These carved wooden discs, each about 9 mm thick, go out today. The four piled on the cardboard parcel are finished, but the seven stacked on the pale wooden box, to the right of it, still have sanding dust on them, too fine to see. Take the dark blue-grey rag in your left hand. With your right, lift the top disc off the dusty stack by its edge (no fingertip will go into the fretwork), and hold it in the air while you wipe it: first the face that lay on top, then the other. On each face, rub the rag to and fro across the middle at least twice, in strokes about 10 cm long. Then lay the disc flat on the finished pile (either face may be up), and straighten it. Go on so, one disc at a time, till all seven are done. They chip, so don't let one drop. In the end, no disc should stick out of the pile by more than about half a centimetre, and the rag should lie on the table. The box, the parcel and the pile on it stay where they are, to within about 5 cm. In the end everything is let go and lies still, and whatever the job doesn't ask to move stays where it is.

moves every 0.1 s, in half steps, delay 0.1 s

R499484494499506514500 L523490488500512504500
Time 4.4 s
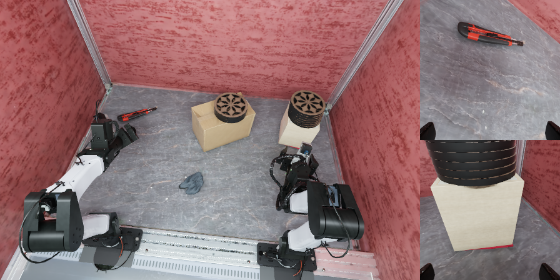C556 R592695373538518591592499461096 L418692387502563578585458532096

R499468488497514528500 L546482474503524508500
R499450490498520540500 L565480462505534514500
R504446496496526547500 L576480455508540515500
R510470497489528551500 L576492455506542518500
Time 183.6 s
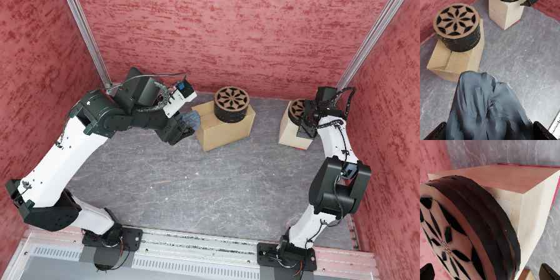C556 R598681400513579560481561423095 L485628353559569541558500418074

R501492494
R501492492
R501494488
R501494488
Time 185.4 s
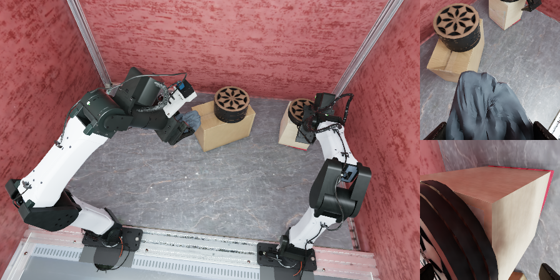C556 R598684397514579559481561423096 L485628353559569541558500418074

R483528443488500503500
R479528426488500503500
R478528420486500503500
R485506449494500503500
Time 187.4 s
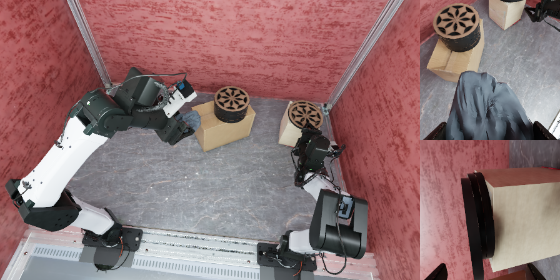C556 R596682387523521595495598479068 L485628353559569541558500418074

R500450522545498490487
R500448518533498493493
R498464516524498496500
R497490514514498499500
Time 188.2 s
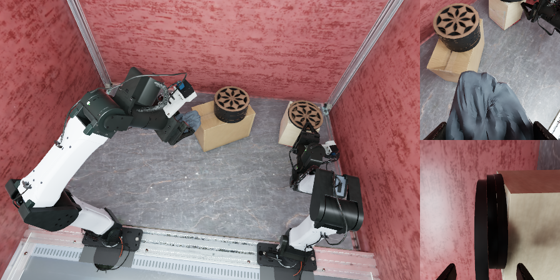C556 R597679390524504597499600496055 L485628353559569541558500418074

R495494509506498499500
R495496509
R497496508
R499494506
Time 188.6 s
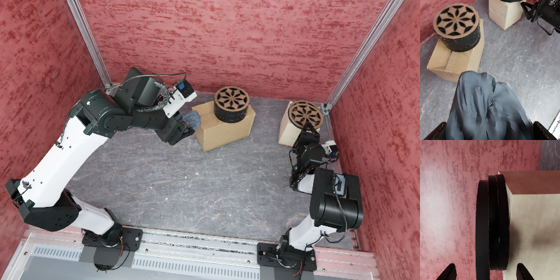C556 R597679391524503597500600497055 L485628353559569541558500418074

R498492504
R500492504
R500494504
R498498504
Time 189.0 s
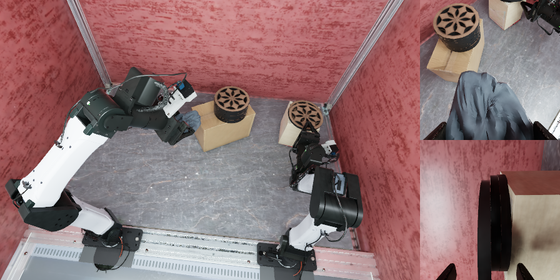C556 R597678391524501597500600499055 L485628353559569541558500418074

hold
hold
hold
hold
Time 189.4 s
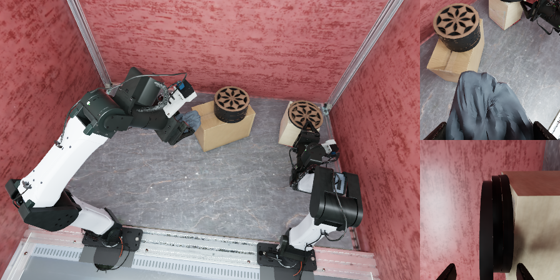C556 R597678391524501597500600499055 L485628353559569541558500418074

hold
R500500500500498502460
R500500500500498502460
R500500500500500500464
R498500500500500500484
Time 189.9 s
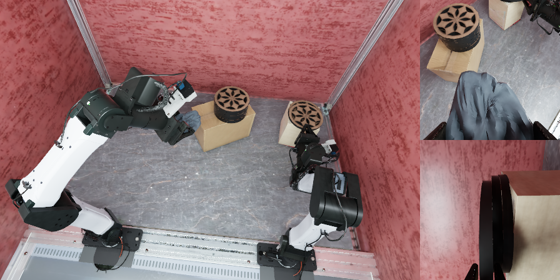C556 R597678391524501597499600499009 L485628353559569541558500418074

R500500500500500500492
R500500500500500500492
R500500500500500500492
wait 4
R483478492 L500492500
R464456483 L498486498
R454442478 L498482498
R445438469500494500492 L498486498
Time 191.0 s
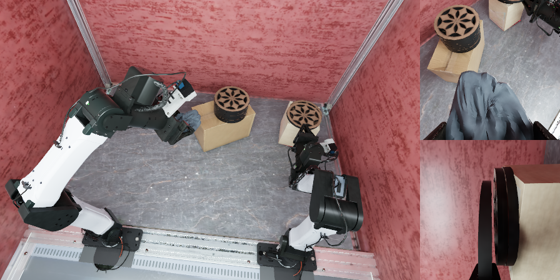C556 R592673391522500598500600500009 L484626353560568542558500418074

R446454463496490500492
R463484469492492501492 L498506500496502504490
R457496468490488501492 L500506500
R447504467488484501492 L500504498
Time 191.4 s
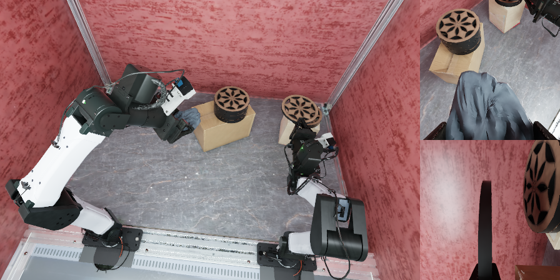C556 R585663387517497599500600503009 L484626353560568542558500418074

R430498463490478501492 L502502498
R424484459494474501492
R424486459494474501492
R424494459492472501492
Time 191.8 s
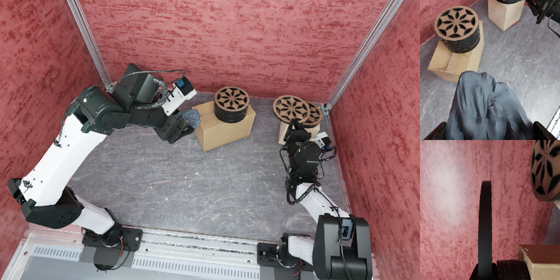C556 R574658382505497600500600503009 L484626353559569541557500418074

R422500459492472501492
R422502459490472499492
R422502459490474499492
R424498459492474499492
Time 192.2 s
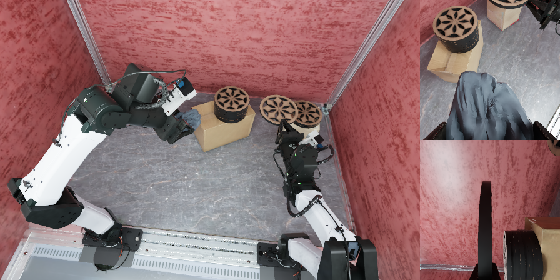C556 R561654376490498600499600502009 L485626353559569541557500418074

R426494461494474499492
R426488463496474498492
R426484463496474498492
R424476463498474500492
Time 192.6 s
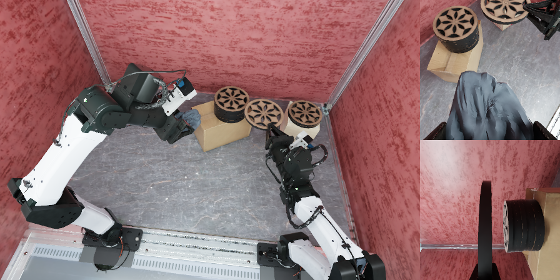C556 R549653371476500597499600499009 L485626353559569541557500417074

R426466461500474500492
R428462461502476500492
R428464461502476500492
R430466463502476500492
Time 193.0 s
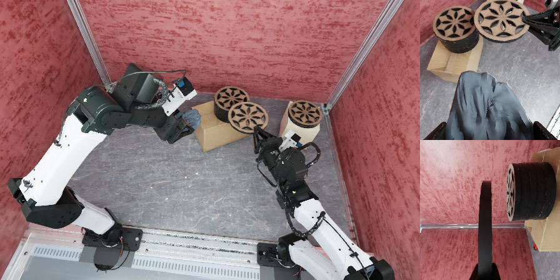C556 R536649365461501592500600499009 L485626353559569541557500417074

R455476474502486500492
R463476475502488500492
R466474477502490500492
R463470475504488502492
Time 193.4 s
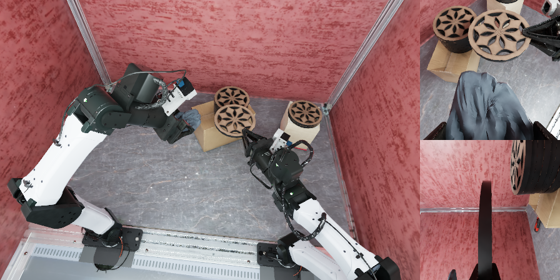C556 R527648361452502588500600498009 L485626353559569541557500417074

R476470482504494502492
R483476488504496502492
R485478489504496502492
R485478489
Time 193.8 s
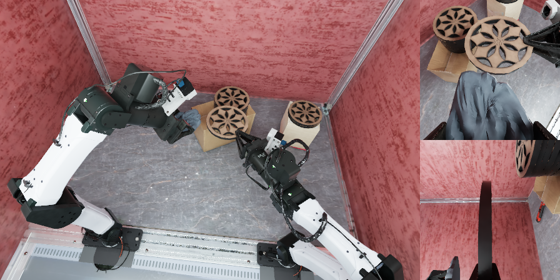C556 R522645358447501585500600499009 L485626353559569541557500417074

R485480489502496502492
R487480491
R487482493502498500492
R487484493502498500492
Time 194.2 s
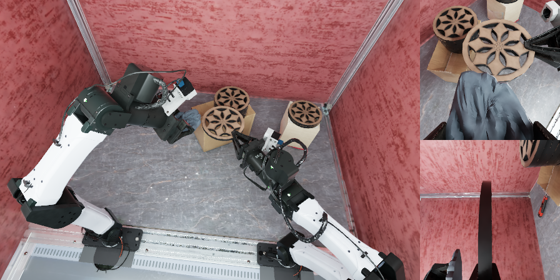C556 R519644357444500583500600499009 L485626353559569541557500417074

R489486493
R495486494
R500486498
R504486500
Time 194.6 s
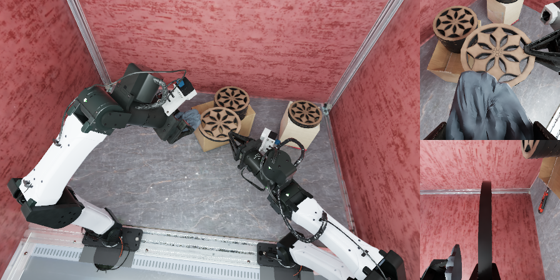C556 R517644356443501582500600499009 L485626353559569541557500417074

R504486500
R504486500
R504484500
R504486500
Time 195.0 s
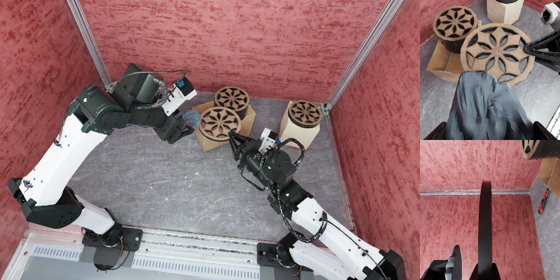C556 R517643356443501582500600499009 L485626353559569541557500417074

R504490498
R502496498
R502498498
R502496498
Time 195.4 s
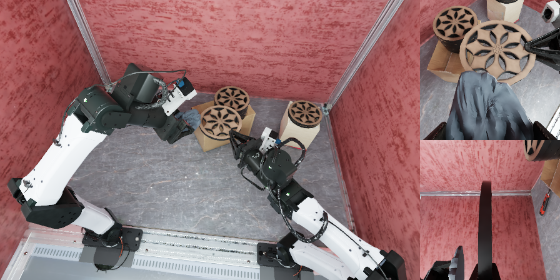C556 R518643356444500583500600499009 L485626353559569541557500417074

hold
hold
hold
hold
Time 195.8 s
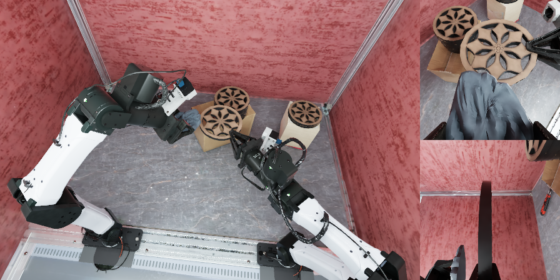C556 R518642356444500583500600500009 L485626353559569541557500417074

hold
L519518514
L541536526
L547544532
L556556541
L564552542
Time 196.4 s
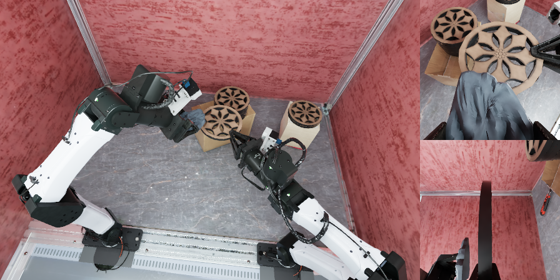C556 R518642356444500583500600500009 L490631357559570540556500417074

L566548542
L568550544
L569554546
L556546537
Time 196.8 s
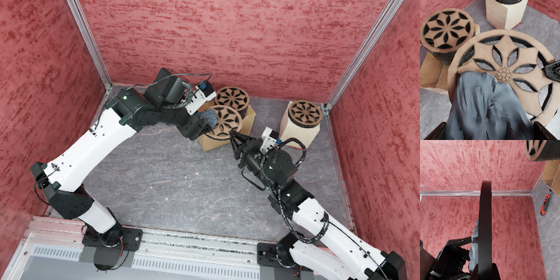C556 R518642356444501583500600499009 L500638364560569540556500417074

L511538505
R500492500 L467534473
R498488500504498504492 L435532450496496504490
R500480500509498507492 L463520469494496505490
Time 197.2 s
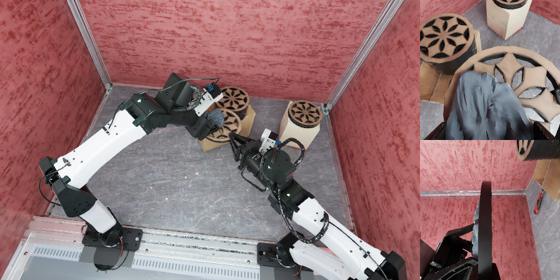C556 R518645355443505582503600496009 L501642364562567542556500417074

R500478500509500507492 L508518501495498507490
R500484500507500505492 L549524531493498507490
R500492500 L567530546493498509490
R500496500 L568532544491498509490
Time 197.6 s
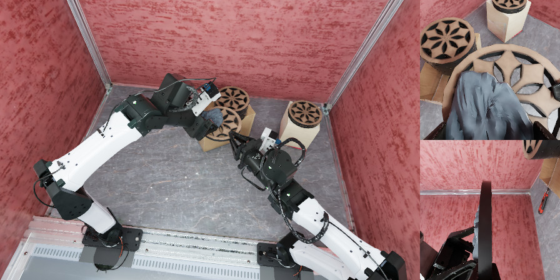C556 R518643356444501583501600499009 L505639368563565543556500417074

R500496500 L568532540491498511490
L566534538491498513490
L564540536489498513490
L561544532489498513490
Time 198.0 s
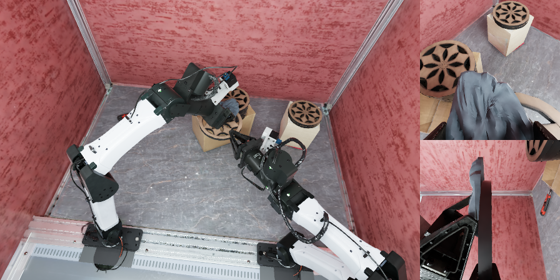C556 R518642356444500583500600500009 L518638377564563543556500417074

R498504498 L510546499487496515490
L463548465487498515490
L426544439487498515490
R502488500 L409534426489498513490
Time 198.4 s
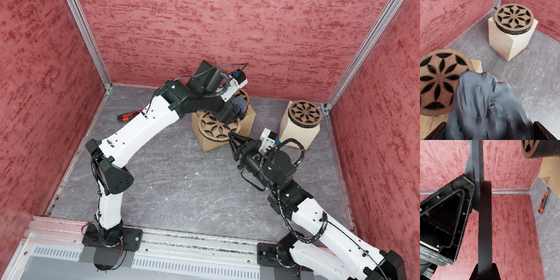C556 R517645355442502581500600498009 L519641378563565543557500418074

R506482501 L405528427491500511490
R506484501 L409532432491500511490
R506486501 L411534434491500511490
R506488501 L411536436491500513490
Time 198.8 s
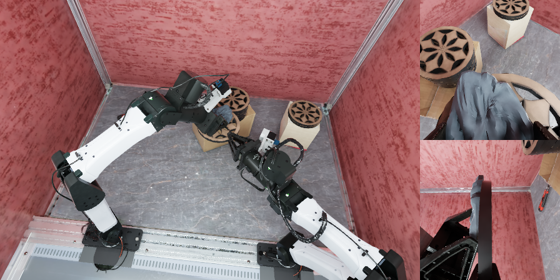C556 R517644355442501581500600499009 L507640368563564544557499418074

R506488501 L411538436491502513490
R506490501 L459534468491502513490
R504492502 L506532499489502515490
L547532526489502515490
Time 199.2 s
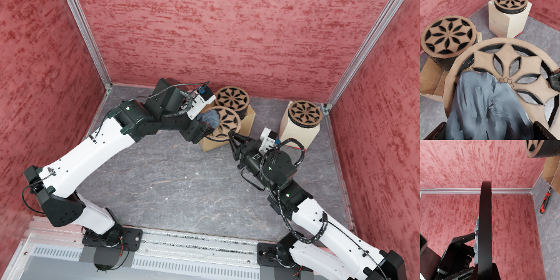C556 R518642356444499583500600501009 L500638364563563545558500418074

L562538538489502515490
R494504497496494500492 L562544538489500515490
R491504495498494500492 L561542532489502515490
R491502495498492500492 L563542530489500515490
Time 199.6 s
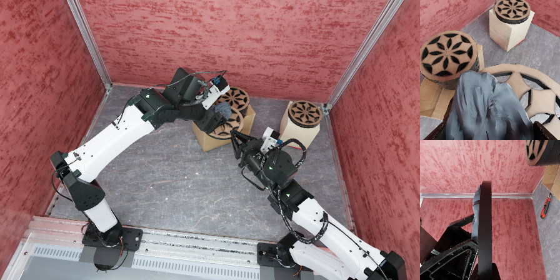C556 R519642356446499584500600501009 L512638373563563544557500418074

R489502495498492500492 L563542532487500515490
R491502495 L563542532487500513490
R496504496 L512544499487500513490
R498506498 L462550463487498515490
